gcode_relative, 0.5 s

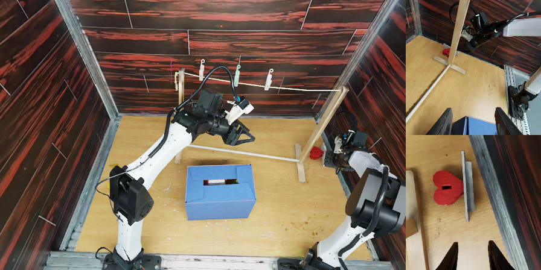R 405 -499 88, 44 -20 -87, -32 -95 6, 38. L 352 -87 334, 3 -91 -41, -92 -18 35, 51. Camera -101 53 893, 63 2 -78, 3 -100 0

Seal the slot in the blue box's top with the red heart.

T1 G91 G1 X12.5 Y-2.8 Z-4.2 A-3.1 B0.0 C2.0 S38.6
T2 G91 G1 X0.0 Y0.5 Z-1.3 A0.1 B0.4 C0.0 S52.6
